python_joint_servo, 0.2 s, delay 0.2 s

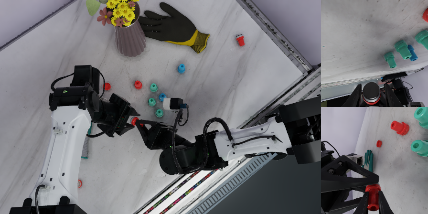R joints 68 94 31 30 43 97, 242 -7 89, 87 29 -40, -27 -41 -87, 17. L joints -34 124 97 -69 33 -53, 268 5 84, -38 -41 -83, 39 -88 26, 37. Camera 151 -5 773, 14 -11 -98, -61 -79 0
right.servo_j([1.187, 1.646, 0.543, 0.521, 0.758, 1.697])
right.gripper.move(0.017)
left.servo_j([-0.599, 2.165, 1.694, -1.209, 0.584, -0.925])
left.gripper.move(0.037)

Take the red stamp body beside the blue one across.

right.servo_j([1.192, 1.639, 0.531, 0.538, 0.770, 1.691])
right.gripper.move(0.002)
left.servo_j([-0.600, 2.170, 1.709, -1.219, 0.577, -0.921])
left.gripper.move(0.039)
